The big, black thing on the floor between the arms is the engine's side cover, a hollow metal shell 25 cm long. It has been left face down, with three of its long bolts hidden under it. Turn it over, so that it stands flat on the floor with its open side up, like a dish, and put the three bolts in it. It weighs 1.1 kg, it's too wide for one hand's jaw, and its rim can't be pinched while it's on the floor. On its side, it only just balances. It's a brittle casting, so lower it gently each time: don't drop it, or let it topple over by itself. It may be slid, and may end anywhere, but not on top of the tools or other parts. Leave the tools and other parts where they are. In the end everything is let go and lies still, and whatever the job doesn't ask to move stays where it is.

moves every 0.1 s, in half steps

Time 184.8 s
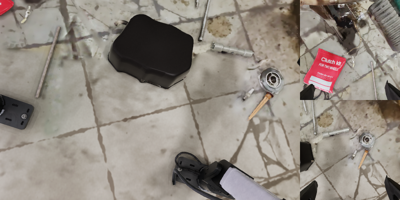C575 R607599283515589543595500468092 L438597340514588545594502467092

L511502496498502500500
L524502489
L549504480494506501490
L565506471490508502490
L552504475492504502494
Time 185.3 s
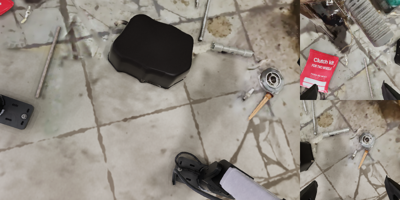C575 R607599283515589543595500468092 L448599335518590540591500459083

L553502479494500501489
L559498478496500503489
L570496472494502501495
L544492485
L547490489498496500489
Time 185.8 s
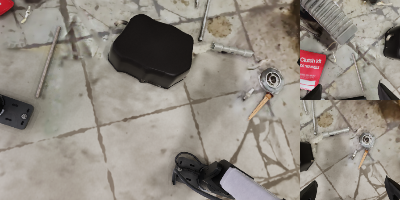C575 R607599283515589543595500468092 L461601329518593532588499453070

L556492487498500500489
L572496482496504501495
L573508485494506501490
L574514491492508502490
L572518494490510502494
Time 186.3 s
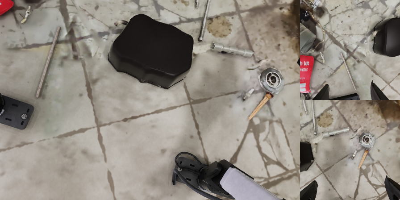C575 R607599283515589543595500468092 L475605325518596523583498445052

L573522500490512500489
L576528501487516498489
L580532502487518496495
L562516502491514494500
L559518500491516494490
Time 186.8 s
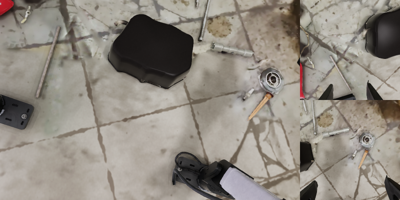C575 R607599283515589543595500468092 L487614325515598512578495438040

L568520503491520494490
L578530503487526495495
L575546505483528497495
L567554509483530495495
L555544509487526495500
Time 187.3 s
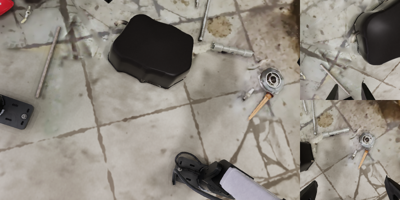C575 R607599283515589543595500468092 L498625326513599498570489429028

L543548512486528493500
L536548515486526493500
L528550517486526493500
L519532513491518494500
L513526516493514493500
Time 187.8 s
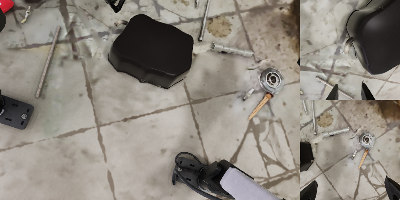C575 R607599283515589543595500468092 L503636328512598487559483421028

L513524514493514495500
L513532516493512495500
L511530516493510495500
L511518514495508495500
L509514513495508495500
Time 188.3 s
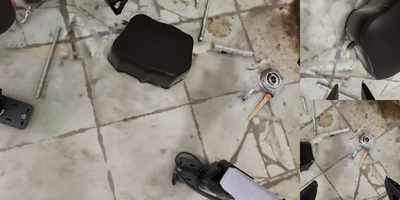C575 R607599283515589543595500468092 L503641329510598482555480419028

L511514512497506495500
L511512512497506495500
L511512514497506495500
L509514513495506495500
L509508513497504495500
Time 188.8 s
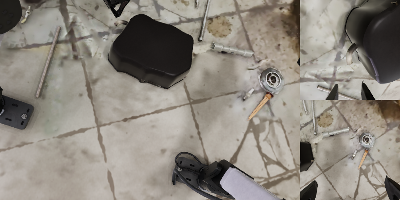C575 R607599283515589543595500468092 L503645330509597479552478418028

L511500512499502494500
L510494510501502494500
L511494512501500494500
L510494510501500494500
L510494510501500494500
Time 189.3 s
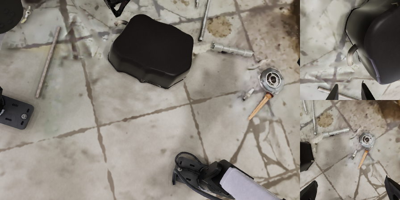C575 R607599283515589543595500468092 L504645330510597479551477417028

L508496509
L507498507
L505500503
hold
hold
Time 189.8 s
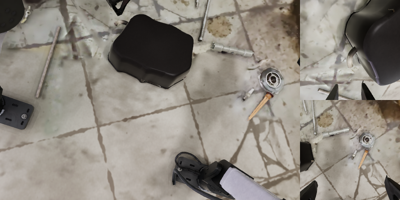C575 R607599283515589543595500468092 L505645331511597479551476417028

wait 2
L502514500499500496500
L504528499498500492500
L500548490496500491500
L492554479493500493500
L491542475493498493500
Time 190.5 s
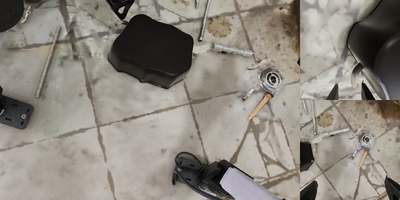C575 R607599283515589543595500468092 L507654332518596479549473417028

L492516479495498495500
L492504481497498495500
L497502484498498492500
L495504483499498494500
L494508481
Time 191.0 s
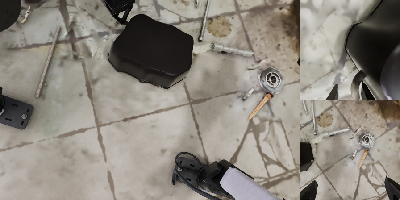C575 R607599283515589543595500468092 L508657332522595479549470418028

L494508481498498498500
L494514481
L496520478496498499500
L495524476494498499500
L491524477495498503500
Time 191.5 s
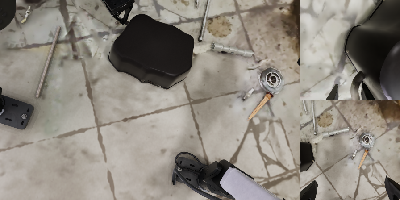C575 R607599283515589543595500468092 L509658332526594480548469418028

L487524478493498505500
L486524480493498507500
L486524480495498507500
L488524480495498507500
L486524480496498509500
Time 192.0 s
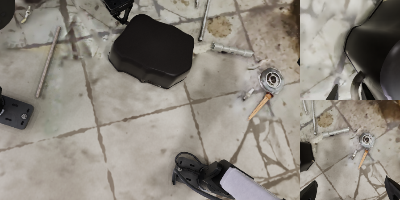C575 R607599283515589543595500468092 L509658332528594479548468418028

L486524480496498509500
L486524480496498509500
L484508483496500509500
L481492485496502509500
L481490485496502509500
L488488492
L497496495
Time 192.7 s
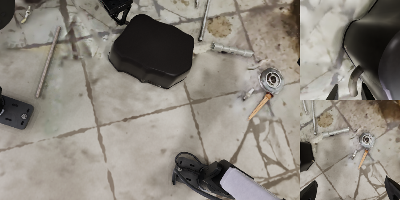C575 R607599283515589543595500468092 L507657330525594477548467419028

L496502493
L498508490
L500514488
L498516488
L495522487
L495526483497500507500
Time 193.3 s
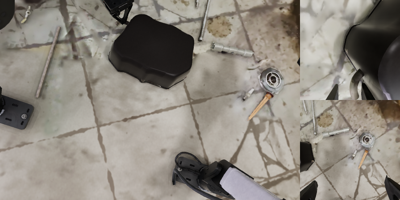C575 R607599283515589543595500468092 L508657332527594479548468418028

L492526481495500507500
L490526480496500509500
L490522480496500509500
L490522480496500509500
L490522480496500509500
L490522480496500509500
L490522480496500509500
L490522480496500509500
L490522480496500509500
L486506482496500509500
L481492487496500509500
L480480490495500507500
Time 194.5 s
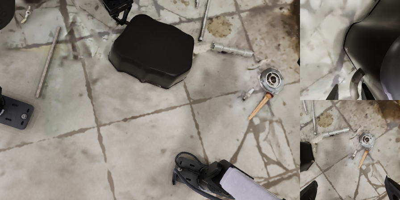C575 R607599283515589543595500468092 L508657331526594477548467419028

L483470497
L492474500
L494480499
L494484499
L496484499
L496484499
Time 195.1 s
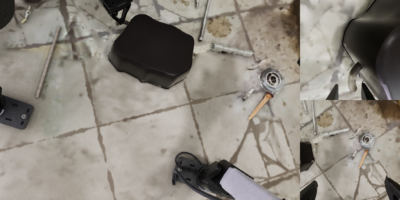C575 R607599283515589543595500468092 L507656330525594476548467419028

L496484499
L496486499
L498486500
L498486500
L498490500
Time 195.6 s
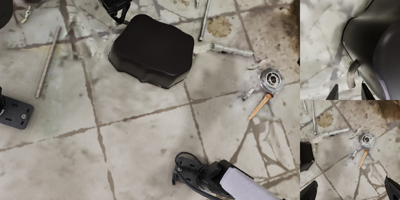C575 R607599283515589543595500468092 L506654330525594476548467419028

L498494502
hold
hold
hold
L499512496
L501520494
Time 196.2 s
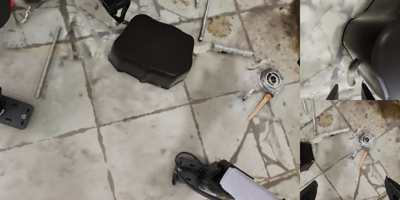C575 R607599283515589543595500468092 L506654330525594477548468418028

L500526490
L499532486
L497530484
L499530484
L501530484
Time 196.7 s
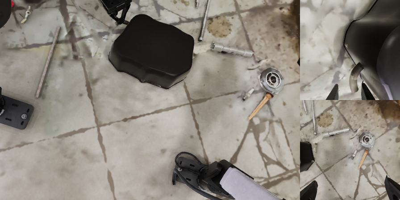C575 R607599283515589543595500468092 L507656331526594479547468418028

L499530486497500505500
L501532484495500505500
L503534483495500505500
L503532483495500505500
L500532482493498507500
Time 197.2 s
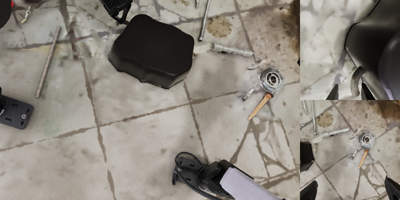C575 R607599283515589543595500468092 L508657331527594480547469417028

L498532482493498507500
L498532482493498507500
L498532482493498505500
L498532482491498506500
L497526484491498506500
L498520488493498505500
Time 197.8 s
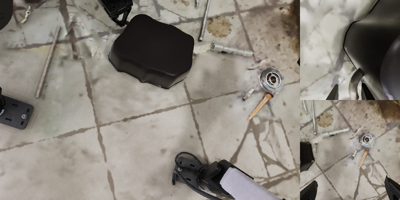C575 R607599283515589543595500468092 L508659330525594479548469418028

L498516490495500503500
L499510494
L500504498
hold
hold
hold
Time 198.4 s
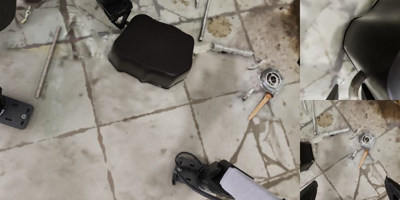C575 R607599283515589543595500468092 L507660329524594477549468419028

L502500500500500500472
L502500500500500500472
L497502505502500502490
L495502505503500504489
L495502505503500504489
L498466492508502509490
L504430477511506512490
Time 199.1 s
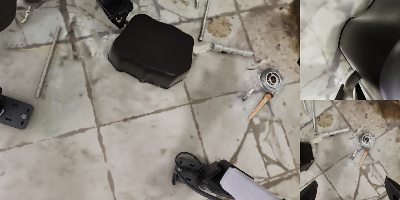C575 R607599283515589543595500468092 L507659328523594476549468419012

L507398462520516516490
L513376453525524515490
L516376458530534508490
L516378468531540502490
L514388479529546494490
